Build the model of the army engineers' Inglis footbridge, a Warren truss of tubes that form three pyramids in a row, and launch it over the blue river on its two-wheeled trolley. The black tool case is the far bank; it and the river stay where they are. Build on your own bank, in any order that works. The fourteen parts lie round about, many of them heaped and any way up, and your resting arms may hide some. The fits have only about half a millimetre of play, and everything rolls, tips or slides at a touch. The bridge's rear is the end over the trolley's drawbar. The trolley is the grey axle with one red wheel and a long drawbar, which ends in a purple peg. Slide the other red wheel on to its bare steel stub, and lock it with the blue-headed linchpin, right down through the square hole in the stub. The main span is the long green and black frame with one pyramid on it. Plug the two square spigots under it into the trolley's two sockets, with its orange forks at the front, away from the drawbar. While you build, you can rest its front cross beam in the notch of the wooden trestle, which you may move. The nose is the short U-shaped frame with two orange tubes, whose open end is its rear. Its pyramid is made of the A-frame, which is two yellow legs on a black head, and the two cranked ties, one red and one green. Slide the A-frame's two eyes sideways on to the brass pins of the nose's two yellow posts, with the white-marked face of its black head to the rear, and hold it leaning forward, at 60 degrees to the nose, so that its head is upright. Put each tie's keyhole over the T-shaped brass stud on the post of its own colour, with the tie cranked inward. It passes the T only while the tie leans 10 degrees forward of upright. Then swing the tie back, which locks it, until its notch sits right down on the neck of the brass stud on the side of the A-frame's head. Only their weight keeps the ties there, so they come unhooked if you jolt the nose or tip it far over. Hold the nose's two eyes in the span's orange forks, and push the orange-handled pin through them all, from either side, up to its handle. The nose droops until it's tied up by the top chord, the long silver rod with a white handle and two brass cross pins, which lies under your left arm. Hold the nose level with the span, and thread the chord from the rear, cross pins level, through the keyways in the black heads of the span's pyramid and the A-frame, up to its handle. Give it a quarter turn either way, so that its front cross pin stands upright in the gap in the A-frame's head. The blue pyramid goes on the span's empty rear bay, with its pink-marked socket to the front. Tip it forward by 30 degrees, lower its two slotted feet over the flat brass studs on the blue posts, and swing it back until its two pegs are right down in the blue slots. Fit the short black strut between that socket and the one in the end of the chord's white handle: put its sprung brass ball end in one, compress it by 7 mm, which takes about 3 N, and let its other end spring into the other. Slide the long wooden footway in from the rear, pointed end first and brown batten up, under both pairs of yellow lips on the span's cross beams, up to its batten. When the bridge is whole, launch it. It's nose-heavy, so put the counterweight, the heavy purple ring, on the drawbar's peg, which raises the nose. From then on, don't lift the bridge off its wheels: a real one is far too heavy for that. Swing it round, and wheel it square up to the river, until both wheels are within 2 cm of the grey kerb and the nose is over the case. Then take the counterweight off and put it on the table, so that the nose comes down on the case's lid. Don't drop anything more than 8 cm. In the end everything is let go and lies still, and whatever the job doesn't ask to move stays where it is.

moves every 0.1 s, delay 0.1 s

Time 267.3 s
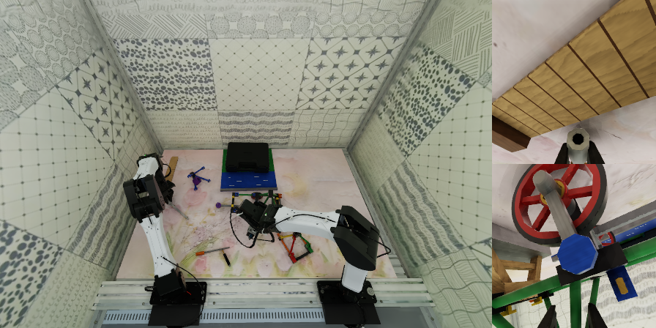C550 R515695352510569572412472539025 L400717369511596473562515577015

L503476477504483501490
L505475465505472504490
L500473467509463508490
L497478472512457510490
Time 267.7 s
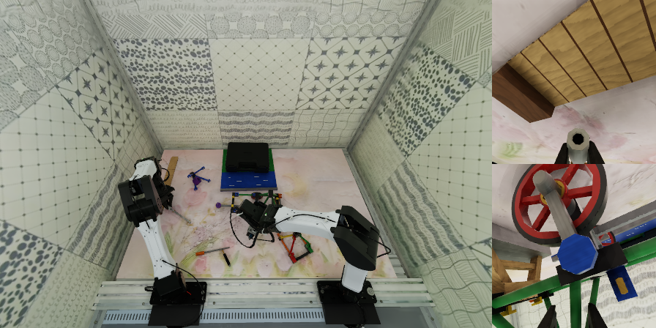C550 R515695352510569572412472539025 L403713356515595472546518587015

L498485476513453510490
L499490480512452509490
L499492482512451507490
L498492483512451506490
